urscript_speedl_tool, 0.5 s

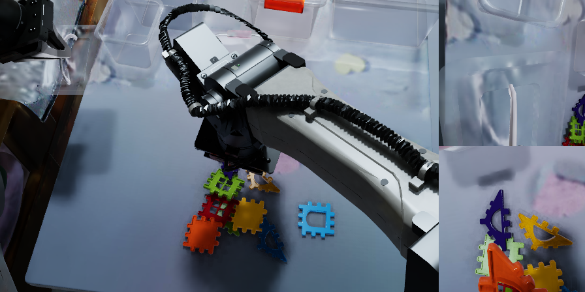R 6 613 313, 1 97 24, 94 8 -33, 31. L -248 553 448, 41 89 21, 91 -41 -4, 5. Camera 726, -4 88 47, 100 4 0

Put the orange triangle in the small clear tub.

speedl(in_tool([0.218, -0.076, 0.046, 0.18, 0.12, -0.30]), a=5) # right
rq_move(184) # right
speedl(in_tool([0.000, 0.000, 0.000, 0.00, 0.00, 0.00]), a=5) # left
rq_move(255) # left
